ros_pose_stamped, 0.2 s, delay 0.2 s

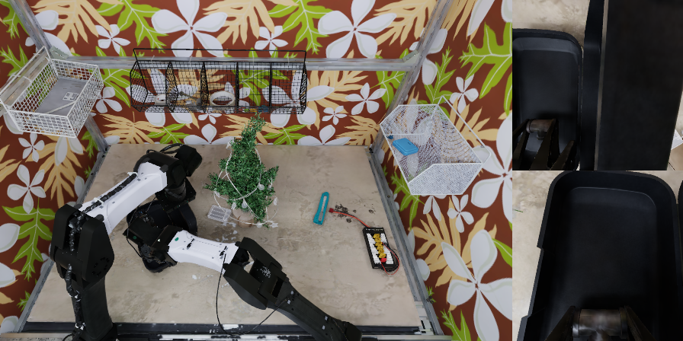R 305 237 30, 49 36 -79, 61 -79 2, 45. L 389 170 119, 23 19 -96, 58 -81 -2, 45. Camera -104 -75 877, 64 0 -77, 0 -100 0
right_pose: {position: {x: 0.3051, y: 0.2367, z: 0.0298}, orientation: {x: -0.895, y: -0.308, z: -0.308, w: 0.094}}
right_gripper: {position: 0.0453}
left_pose: {position: {x: 0.3895, y: 0.1700, z: 0.1189}, orientation: {x: -0.942, y: -0.301, z: -0.137, w: 0.055}}
left_gripper: {position: 0.0453}

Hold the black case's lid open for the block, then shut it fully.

right_pose: {position: {x: 0.3081, y: 0.2378, z: 0.0133}, orientation: {x: -0.894, y: -0.312, z: -0.304, w: 0.104}}
right_gripper: {position: 0.0384}
left_pose: {position: {x: 0.3881, y: 0.1710, z: 0.1158}, orientation: {x: -0.942, y: -0.303, z: -0.133, w: 0.058}}
left_gripper: {position: 0.0409}
